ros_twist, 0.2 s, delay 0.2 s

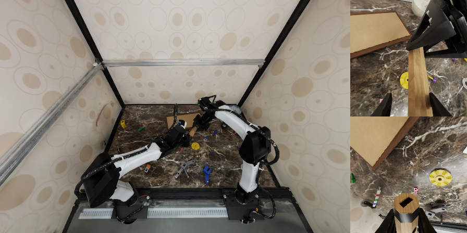R 369 -75 153, 3 40 -92, -55 -76 -35, 28. L 297 -14 164, 55 -56 -61, -40 -83 40, 50. Camera -55 64 799, 63 -1 -77, -1 -100 0

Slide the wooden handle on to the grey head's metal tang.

right_twist: {linear: {x: 0.001, y: 0.000, z: 0.003}, angular: {x: 0.00, y: 0.00, z: 0.00}}
right_gripper: {position: 0.000}
left_twist: {linear: {x: -0.003, y: -0.008, z: -0.005}, angular: {x: 0.04, y: -0.04, z: 0.03}}
left_gripper: {position: 0.050}
